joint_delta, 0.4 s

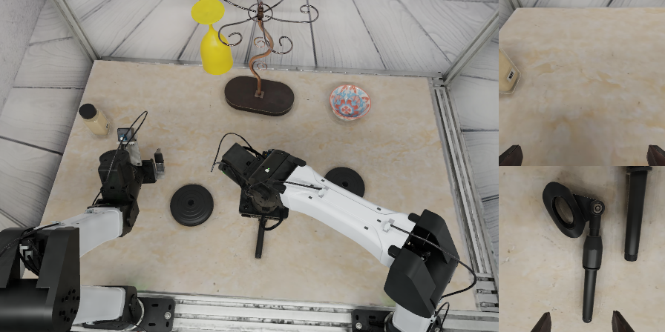R joints 55 114 96 -67 1 57, 236 16 105, 6 5 -100, -6 -100 -5, 46. L joints 3 88 25 32 -5 1, 380 340 78, 85 13 -51, 12 -99 -6, 96. Camera 15 41 829, 42 1 -91, 5 -100 1

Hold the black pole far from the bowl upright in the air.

R516518486485487539499
